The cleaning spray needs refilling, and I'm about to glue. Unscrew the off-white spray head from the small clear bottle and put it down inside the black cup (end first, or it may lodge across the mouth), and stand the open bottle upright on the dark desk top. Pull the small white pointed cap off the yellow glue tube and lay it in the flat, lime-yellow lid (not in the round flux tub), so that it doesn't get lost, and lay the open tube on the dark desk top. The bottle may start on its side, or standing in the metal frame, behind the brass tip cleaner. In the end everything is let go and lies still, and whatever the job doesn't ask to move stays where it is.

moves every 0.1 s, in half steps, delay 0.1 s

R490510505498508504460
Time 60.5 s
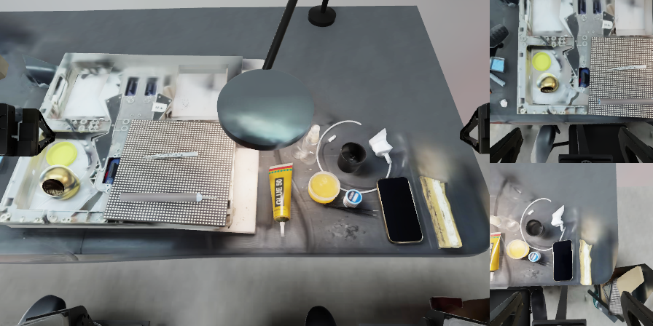C560 R594603319502588547600498500094 L414603320499587549600502498093

R481520509495516508460
R454548520486536519465
R438570529482554529486
R421588540477574536493
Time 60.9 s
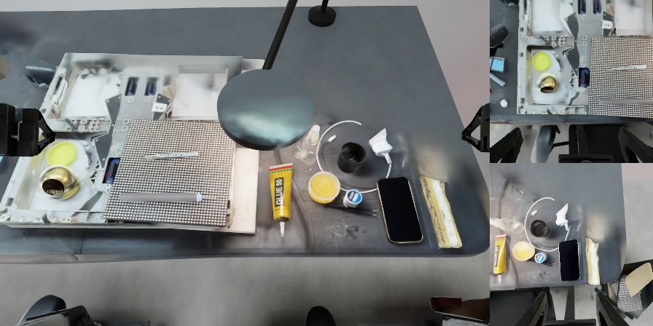C560 R586608322499591542599505491041 L414603320499587549600502498093

R416598544475588542500
R416592550473598542500
R416588554473602542500
R413572563469604540500
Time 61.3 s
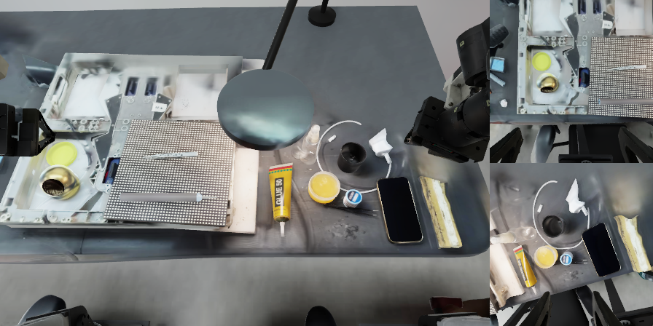C560 R571624329495596527586518452041 L414603320499587549600502498093

R408558567467602540500
R406536577463600539500
R404522577459596539500
R407518565455590537500
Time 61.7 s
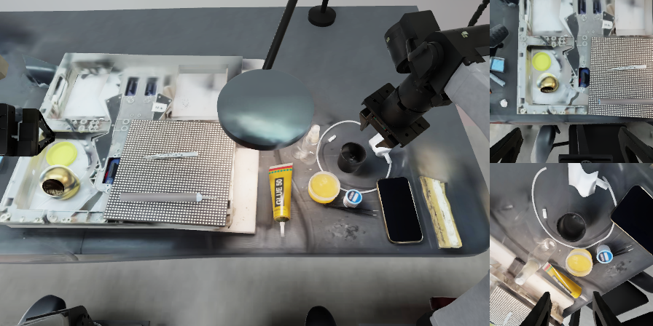C560 R556633344486598515551520416041 L414603320499587549600502498093

R410520547449584534500
R430518519454566528500
R448512498458552521500
R474506476467532511500
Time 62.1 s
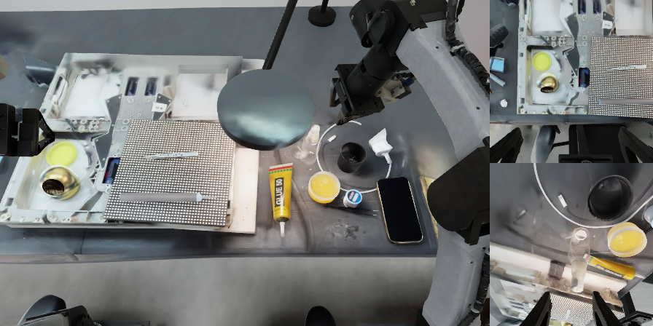C560 R545637356474596506517511402041 L414603320499587549600502498093

R486500473475520506500
R492502471482510503500
R496504474486504501500
R496504478488502501500
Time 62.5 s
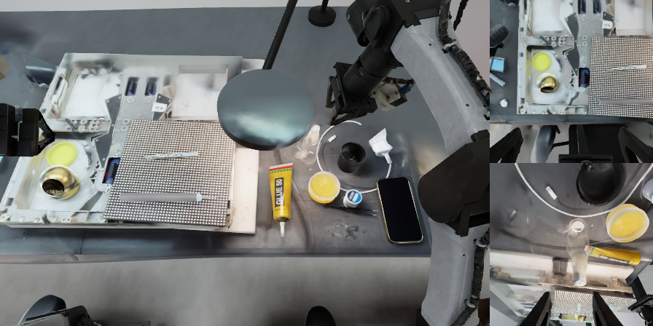C560 R543636355472596504508506401041 L414603320499587549600502498093

R496504478488500499500
R497504482490500499500
R497504488492498499500
R498504494
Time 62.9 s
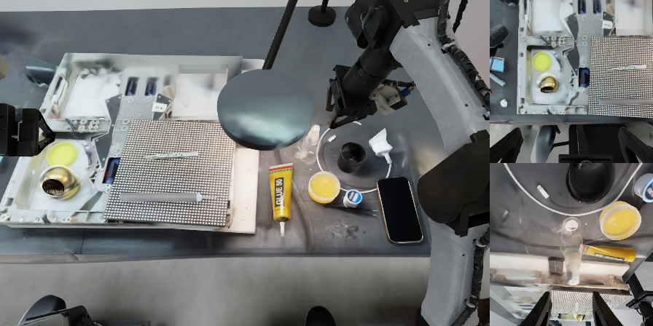C560 R543636352472596499508502400041 L414603320499587549600502498093

hold
hold
hold
hold
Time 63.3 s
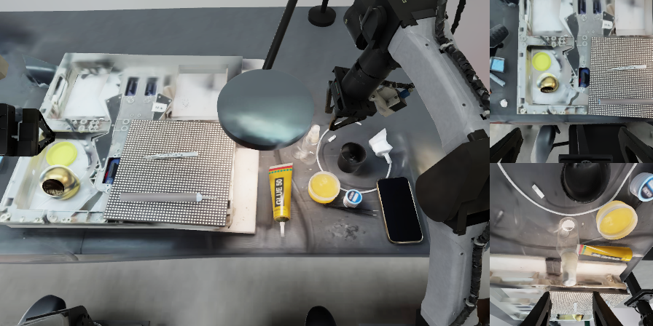C560 R543637352472596498508500400041 L414603320499587549600502498093

R494510502
R488518503
R474540502
R465554505
R467548507
R475530514510504503500
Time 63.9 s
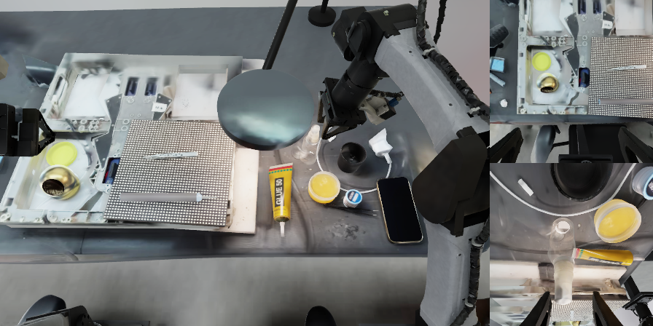C560 R538645350473596493510496401041 L414603320499587549600502498093

R489510517512504503500
R497498516510504503500
R499484514512504503500
R499484510510504503500
